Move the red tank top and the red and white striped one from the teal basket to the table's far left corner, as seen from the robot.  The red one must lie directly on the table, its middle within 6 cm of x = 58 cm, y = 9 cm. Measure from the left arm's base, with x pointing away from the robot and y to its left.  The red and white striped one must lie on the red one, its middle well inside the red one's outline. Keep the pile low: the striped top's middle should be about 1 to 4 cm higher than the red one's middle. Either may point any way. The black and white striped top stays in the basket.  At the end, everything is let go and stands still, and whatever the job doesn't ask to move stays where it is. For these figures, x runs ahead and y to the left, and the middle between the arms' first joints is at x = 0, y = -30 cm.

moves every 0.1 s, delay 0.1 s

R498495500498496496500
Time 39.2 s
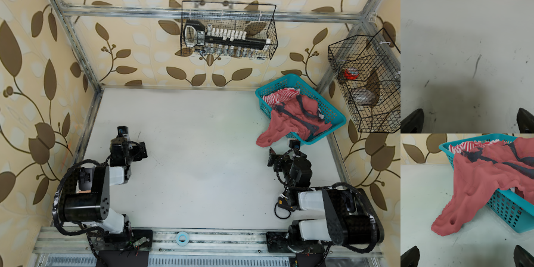C556 R586717377502532595600501498094 L430728385496560580599491511094

R495490500495491491500
R490478502491482483500
R487470504488475477500
R484474501483470473500
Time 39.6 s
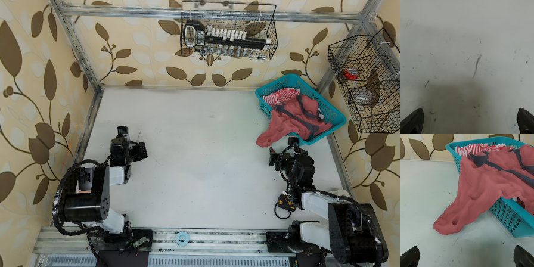C556 R585711377497534594600492506094 L430728385496560580599491511094

R480486495478468470500
R479497490474467469500
R480498488474466468500
R482500491475466469500
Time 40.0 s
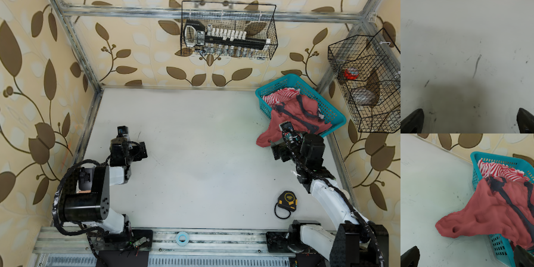C556 R581699380484549586588468535094 L430728385496560580599491511094

R482505492476466469500
R483513494476466469500
R482516495477465469500
R485520500478465469500
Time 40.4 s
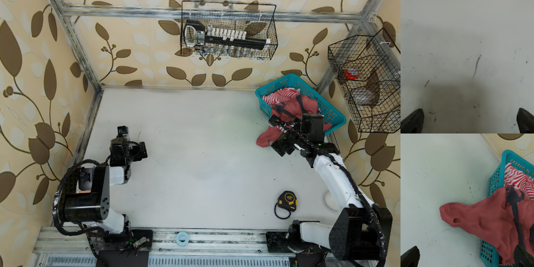C556 R577698382479571567560455566094 L430728385496560580599491511094

R489523503480466469500
R492525505480467468500
R493525505481467468500
R494523506481467468500
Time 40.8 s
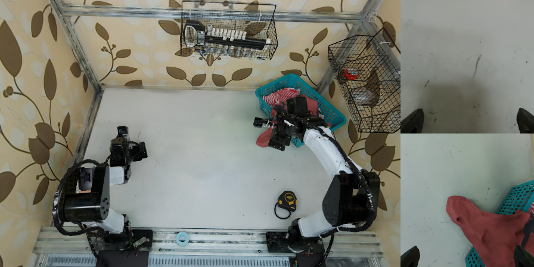C556 R573704387484588545522458588094 L430728385496560580599491511094

R495522506481467468500
R496522507481468468500
R497523506480468468500
R501516498484477476500
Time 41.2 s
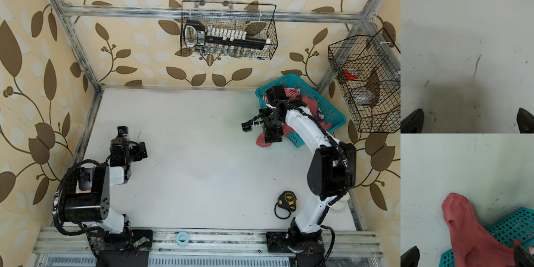C556 R569711394500596529482472594094 L430728385496560580599491511094

R505509491488485485500
R508501487492493492500
R506498490495496495500
R504497493496497497500
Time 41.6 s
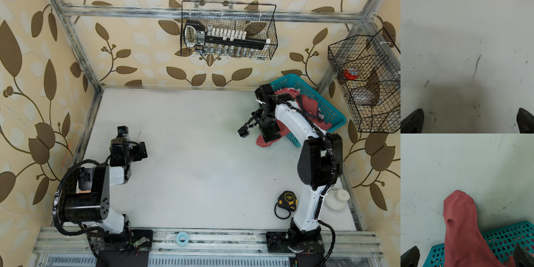C556 R569715394511597521465484592094 L430728385496560580599491511094

R503498494497498498500
R501498495497499499500
R501500496
hold
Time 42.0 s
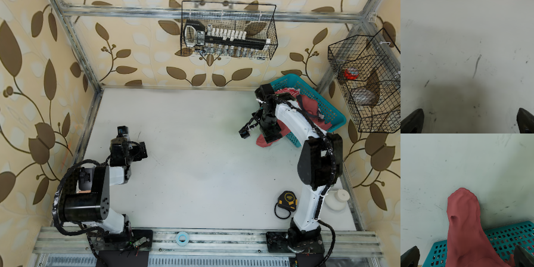C556 R570714393512597519463487592094 L430728385496560580599491511094

hold
hold
hold
hold
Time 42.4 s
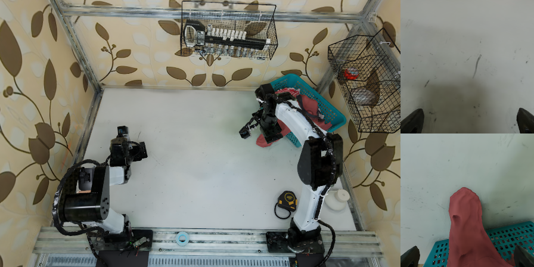C556 R570714393513598518463488592094 L430728385496560580599491511094

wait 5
R501508502500500500500
R503515504501500499500
R506529506501499497500
R509541507501499496500
R511546509502499495500
R513545512503499496500
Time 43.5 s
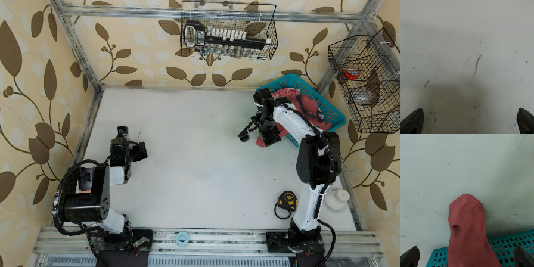C556 R571722393514597517462489592094 L430728385496560580599491511094

R512535513504500497500
R510527513504500498500
R509523511504500499500
R508523507503499499500
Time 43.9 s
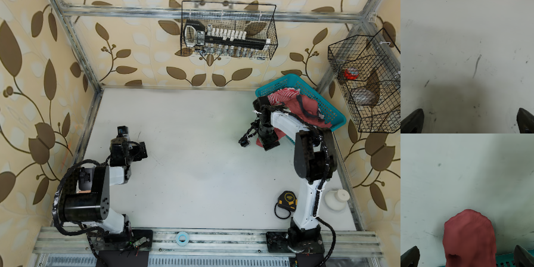C556 R574733395517597518462489592094 L430728385496560580599491511094

R507518504502499499481
R505513502501499499481
R503508502501500499470
R503506500501500499480
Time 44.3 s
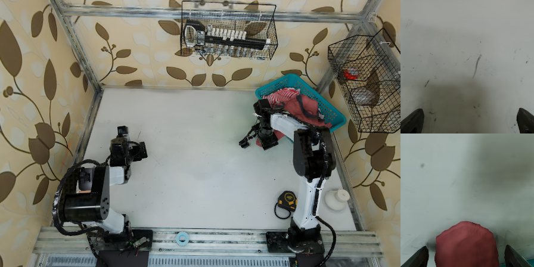C556 R575738397517597520461488591071 L430728385496560580599491511094

R504507498500500499460
R503508497499500499460
R503508497499500500460
R502509496499501500466
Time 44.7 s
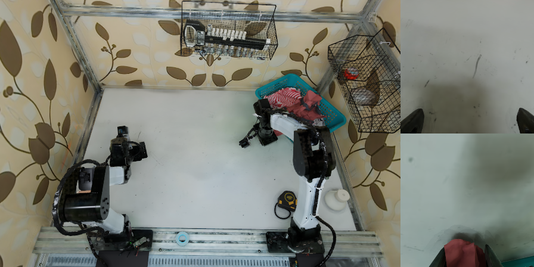C556 R575738398518596522460486591035 L430728385496560580599491511094

R502509494498501500466
R502509493498501500466
R500501492
R498492491497501501490
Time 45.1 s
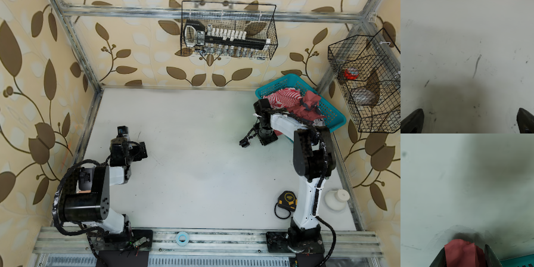C556 R576738399518596523460486590035 L430728385496560580599491511094

R495474490497501501490
R493457489
R491441490
R489430490502501502490
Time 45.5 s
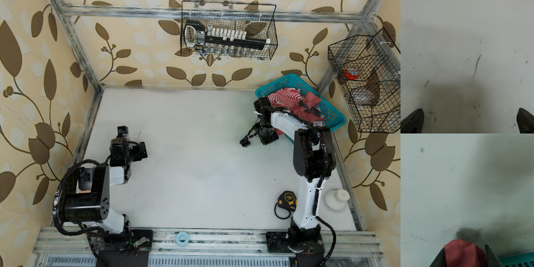C556 R576734397519596519460490591034 L430728385496560580599491511094

R488420491506500503490
R490415490509500504490
R494411491512500505490
R497408493514501505490
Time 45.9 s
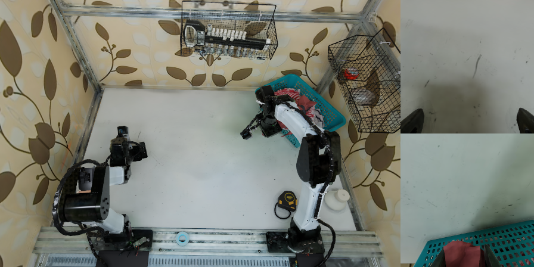C556 R573715396516596522461486591034 L430728385496560580599491511094

R499406493516501505490
R500406493517501505490
R501407492518501504490
R502407492518501504490
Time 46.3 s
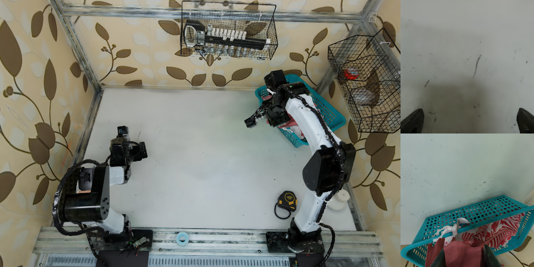C556 R572692396511594534462473588033 L430728385496560580599491511094

R503407491518501504490
R503407490518501505490
R503433489513501503490
R503463491507501502490
